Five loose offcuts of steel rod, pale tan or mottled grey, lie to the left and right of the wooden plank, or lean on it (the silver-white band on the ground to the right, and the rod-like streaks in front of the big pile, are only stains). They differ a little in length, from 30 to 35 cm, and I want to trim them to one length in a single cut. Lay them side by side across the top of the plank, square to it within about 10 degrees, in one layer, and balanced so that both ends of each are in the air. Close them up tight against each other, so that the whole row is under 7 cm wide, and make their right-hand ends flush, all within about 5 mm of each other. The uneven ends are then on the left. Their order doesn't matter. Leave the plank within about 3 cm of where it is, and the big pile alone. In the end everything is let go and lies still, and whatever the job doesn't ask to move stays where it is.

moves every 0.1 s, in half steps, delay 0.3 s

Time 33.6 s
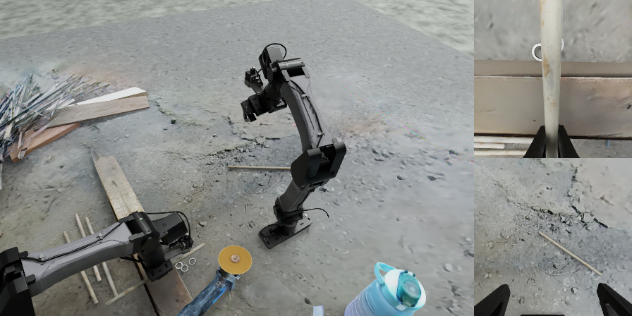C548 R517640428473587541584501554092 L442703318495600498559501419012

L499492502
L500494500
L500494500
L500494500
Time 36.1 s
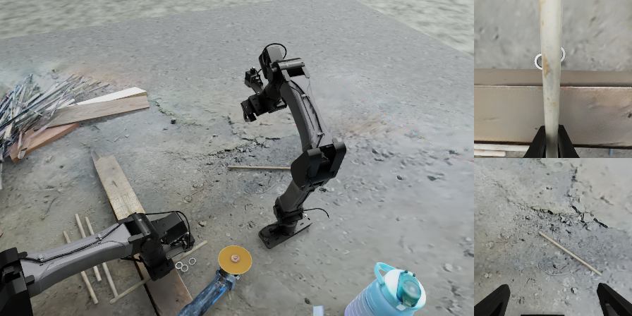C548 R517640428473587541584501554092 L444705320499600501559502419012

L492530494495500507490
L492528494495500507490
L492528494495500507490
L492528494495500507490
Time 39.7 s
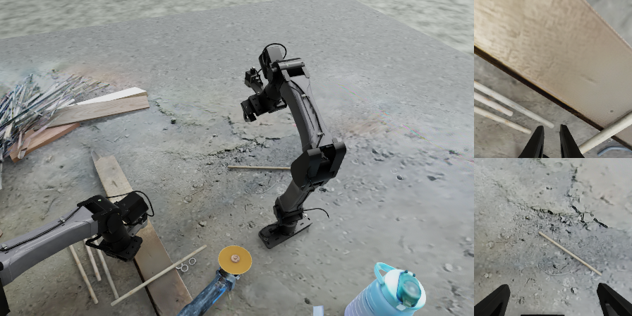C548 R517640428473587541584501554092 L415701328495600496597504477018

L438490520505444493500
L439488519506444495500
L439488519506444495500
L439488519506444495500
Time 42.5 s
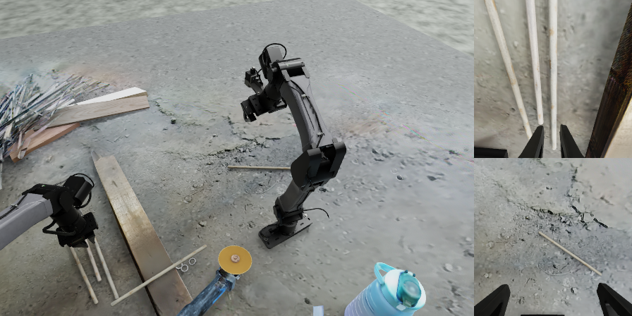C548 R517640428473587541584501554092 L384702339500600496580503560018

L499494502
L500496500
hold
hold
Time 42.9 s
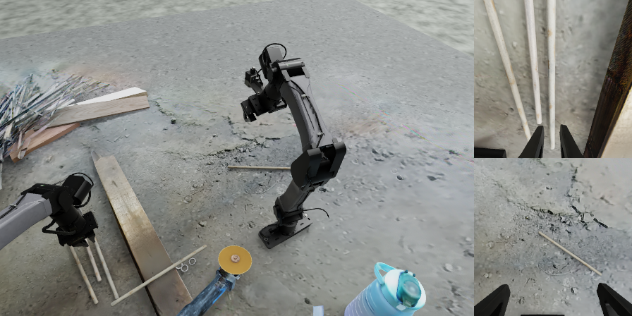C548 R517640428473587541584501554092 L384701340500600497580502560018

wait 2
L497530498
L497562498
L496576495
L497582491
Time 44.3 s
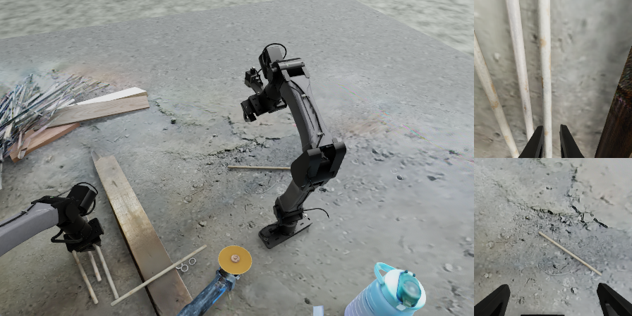C548 R517640428473587541584501554092 L384713342501600502580498560018

L497556479487502501500
L499556477487502501500
L497552476487502501500
L497546476487502501500
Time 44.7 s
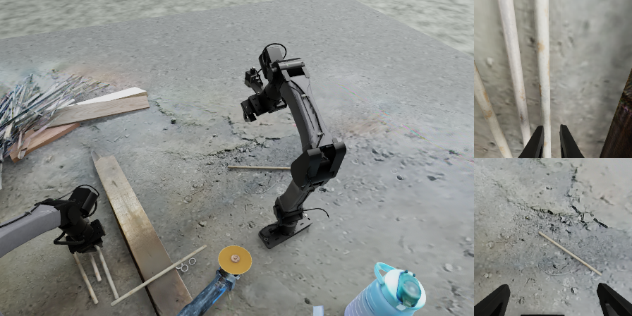C548 R517640428473587541584501554092 L384717342501600503580498560018

L497542476487502501500
L498540474486502503500
L496540473486502503500
L497532476487502501500
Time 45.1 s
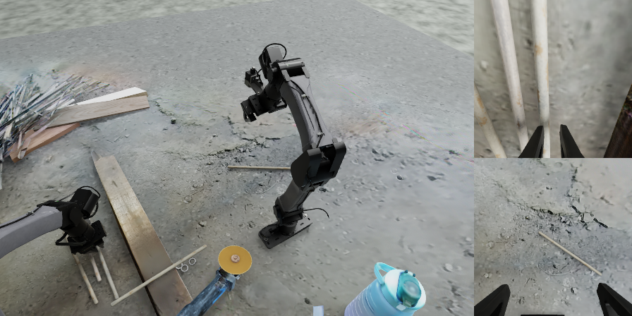C548 R517640428473587541584501554092 L384718343501600503580497560018

L498518484493500500500
L500518486493500500500
L500518486493500500500
L500508486493500500505
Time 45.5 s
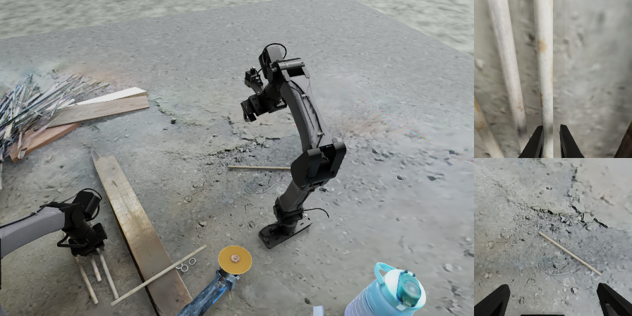C548 R517640428473587541584501554092 L383721341501600500580499560018

L500502486493500500505
L499500487494500501500
L500492493
L500496493
L500500493
L500502493
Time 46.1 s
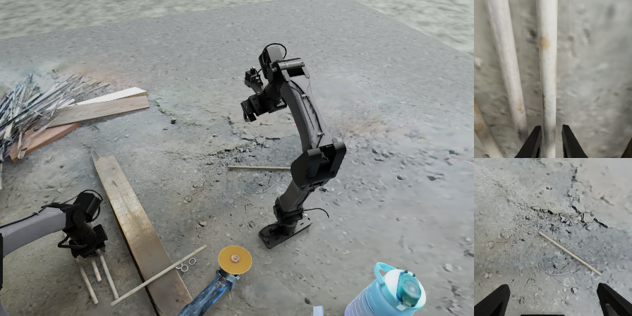C548 R517640428473587541584501554092 L383722340500600498580501560022

L499504494
L499504497
L500504500
hold
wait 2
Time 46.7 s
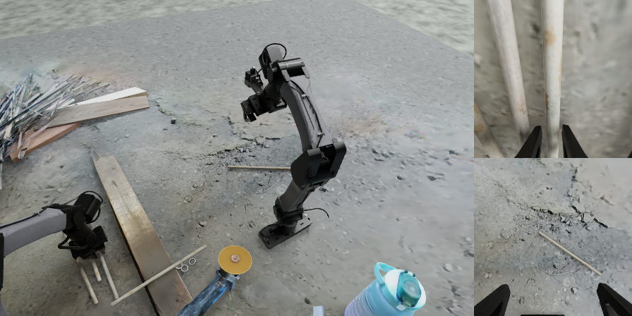C548 R517640428473587541584501554092 L383723339500600497580502560022

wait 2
L502498501500500500477
L502498501500500500477
L500498500500502500488
L500498500500502500488
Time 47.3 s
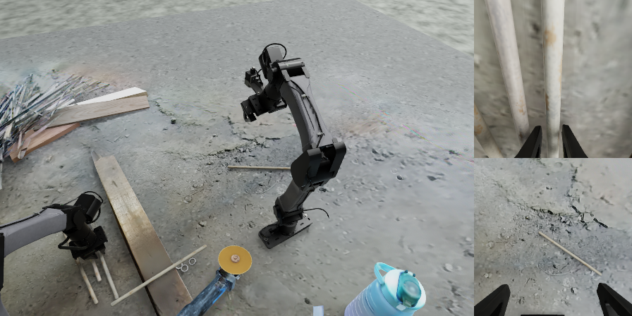C548 R517640428473587541584501554092 L383723339501600498580501560012

L500498500500500500488
L500470500
L500440500
L500412500
L501388503
L502372504506502499490
L503364499506504499490
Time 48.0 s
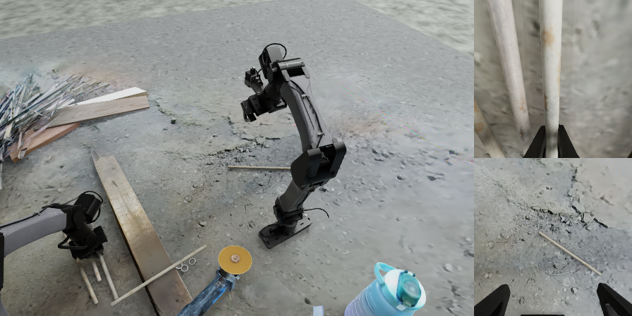C548 R517640428473587541584501554092 L383721338500600495580503560012

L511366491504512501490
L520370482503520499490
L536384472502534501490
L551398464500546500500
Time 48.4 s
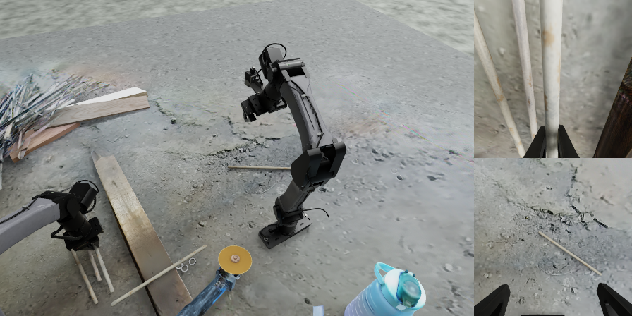C548 R517640428473587541584501554092 L384707341500600496580502560012

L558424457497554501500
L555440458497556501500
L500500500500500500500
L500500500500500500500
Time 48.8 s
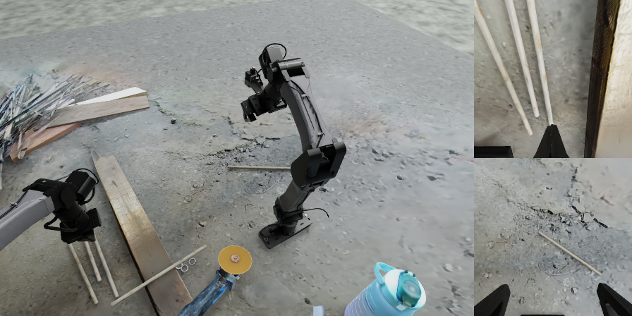C548 R517640428473587541584501554092 L391695339500600497590501545000

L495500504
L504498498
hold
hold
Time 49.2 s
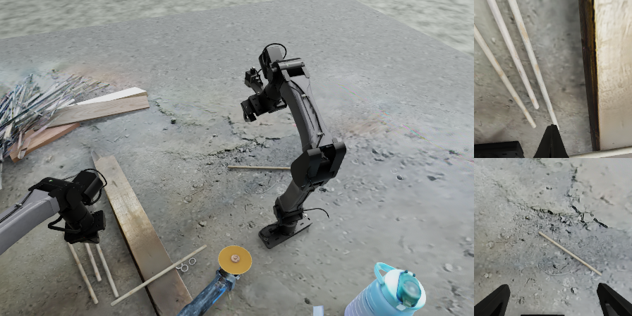C548 R517640428473587541584501554092 L393695338500600496592502538000

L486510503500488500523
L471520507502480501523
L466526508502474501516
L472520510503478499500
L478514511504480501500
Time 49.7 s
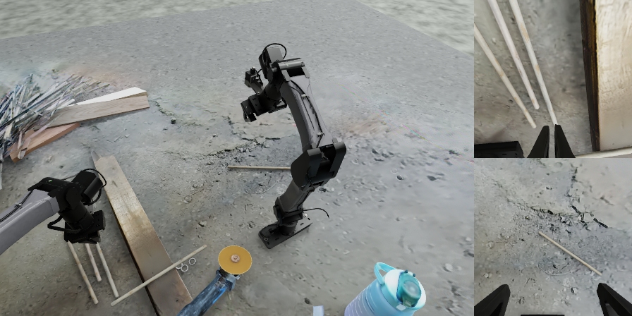C548 R517640428473587541584501554092 L391696338500600495591502542022

L480512511504482501500
L479514510503482499500
L477514509503482499500
L480512508502484501500
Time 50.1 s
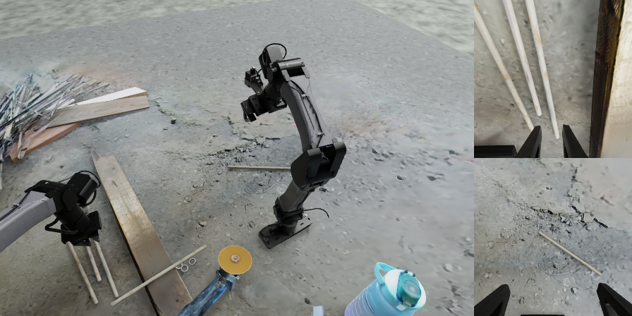C548 R517640428473587541584501554092 L388698339500600496587502549023

L483512508502484501500
L483512508502486501500
L484512506502486501500
L488508504502490501500
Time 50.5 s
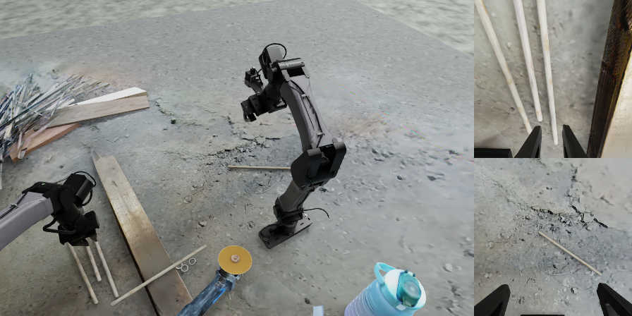C548 R517640428473587541584501554092 L385700340500600497584502555023

L492504502502492501500
L494502501
L494502501
L494502501
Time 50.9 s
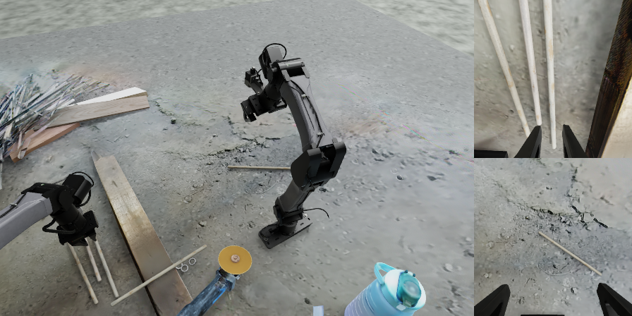C548 R517640428473587541584501554092 L384701341501600497582501558023

L494500501
L496500499
hold
hold
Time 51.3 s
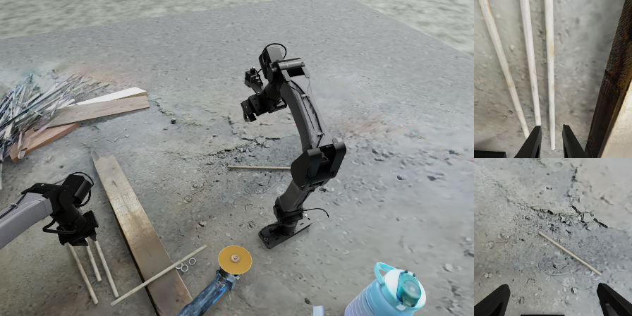C548 R517640428473587541584501554092 L384702341501600497581501559023

hold
L499496502
L497526501
L496556502
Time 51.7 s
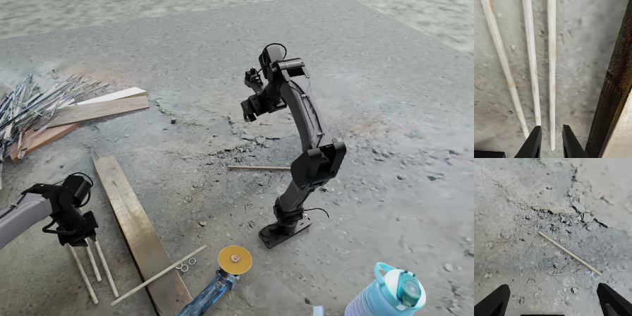C548 R517640428473587541584501554092 L384702341501600497580501560023

L494558501
L496558509
L497554515
L498550513
L499546509
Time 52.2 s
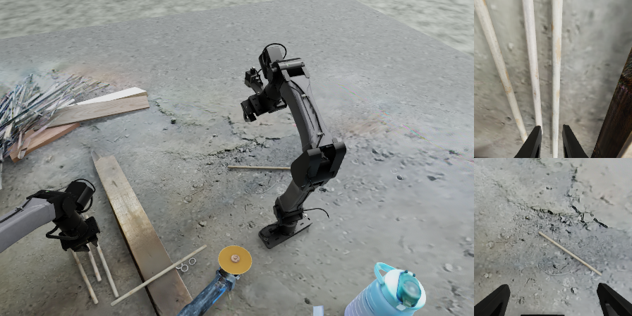C548 R517640428473587541584501554092 L383710339500600496580502560023

L499538509
L499528509
L498526506
L499524504
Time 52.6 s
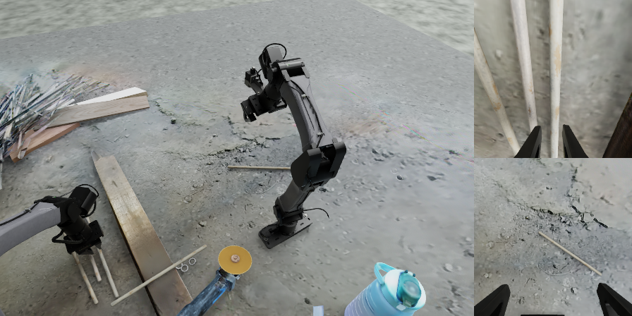C548 R517640428473587541584501554092 L383716340501600497580501560023

L499524502
L497524501
L497522501
L498522499
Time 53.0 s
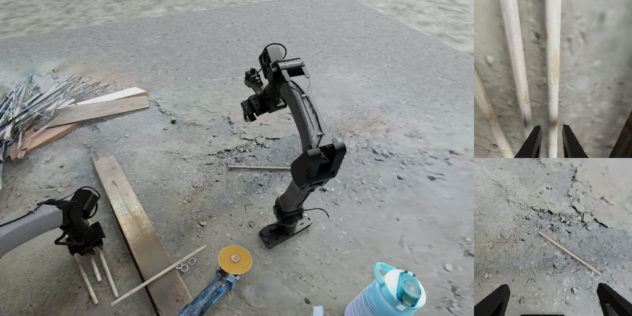C548 R517640428473587541584501554092 L383719340501600498580501560023

L498522499
L498518499
L500514500
L500510500
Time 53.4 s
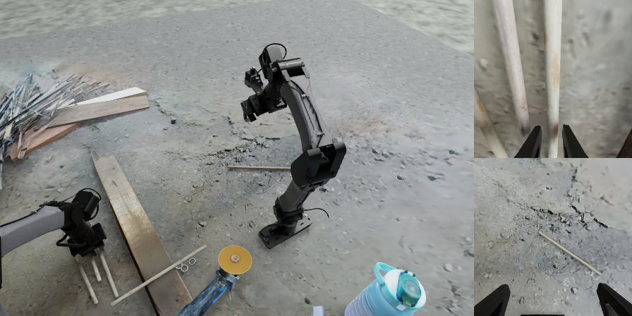C548 R517640428473587541584501554092 L383721340501600498580500560023

L498508499
L498508499
L499508497
L498508499
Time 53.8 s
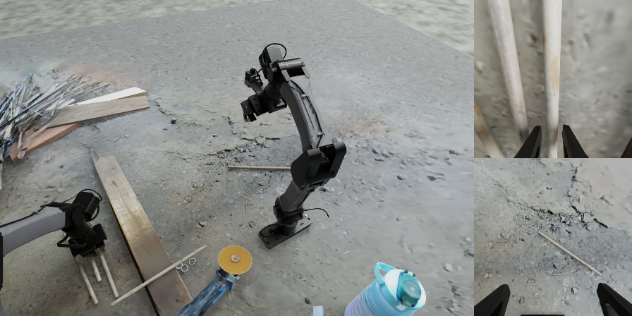C548 R517640428473587541584501554092 L383722341501600498580500560023

hold
hold
hold
hold
hold
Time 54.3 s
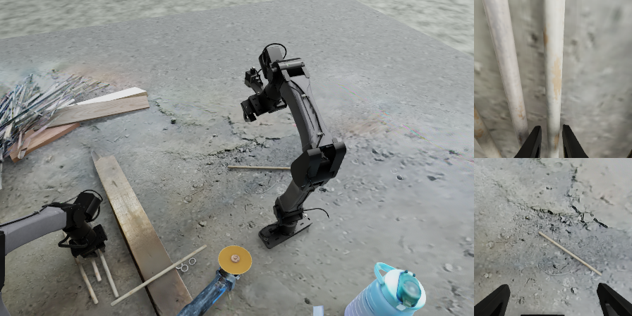C548 R517640428473587541584501554092 L383723340500600497580501560023

L500500500498502499477
L500500500498502499477
L500498500498502499489
L500498500498502499489
L500498500498502499489
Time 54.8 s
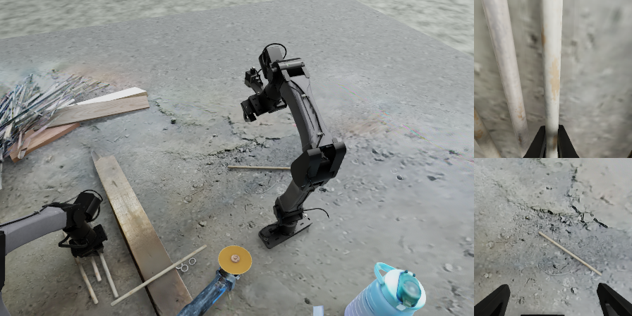C548 R517640428473587541584501554092 L383723341500600498580501560012

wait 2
L500470500
L501440498
L503414499
L504394501
L509380497506504499490
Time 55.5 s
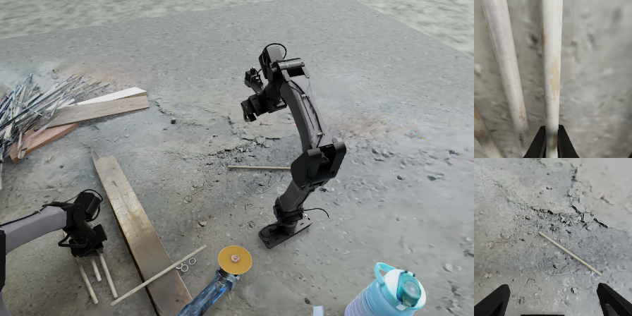C548 R517640428473587541584501554092 L382722340500600496581503559012

L516372491507508497490
L531376483507520497490
L546384475506532499490
L560406466504544498490
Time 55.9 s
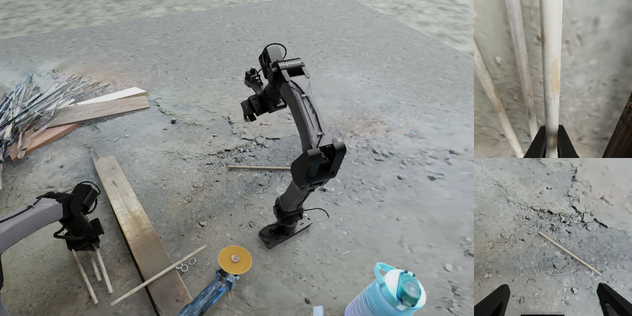C548 R517640428473587541584501554092 L382711341500600494581504558012

L569420462504552498490
L566434463506554499490
L565442469508554498490
L562444472509554497490
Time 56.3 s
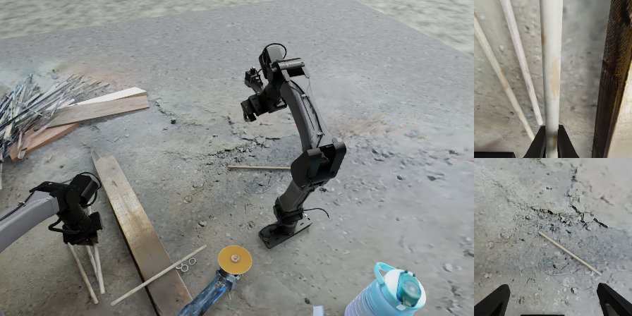C548 R517640428473587541584501554092 L389701339499600493591504542012

L563444475512554496490
L562444477512554496490
L565444476512554496490
L565444476512554496490
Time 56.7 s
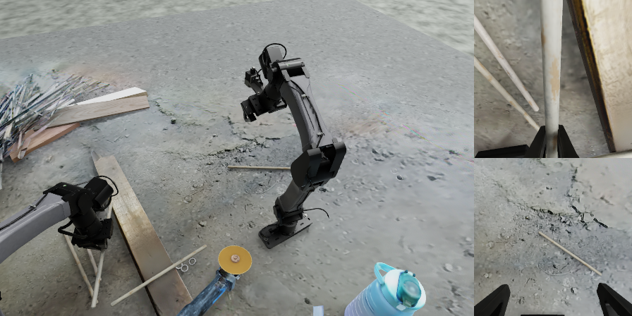C548 R517640428473587541584501554092 L399700334498600491599504515012

L563446475512554496490
L561450474511554495490
L560452473511552495490
L560452476509554494490
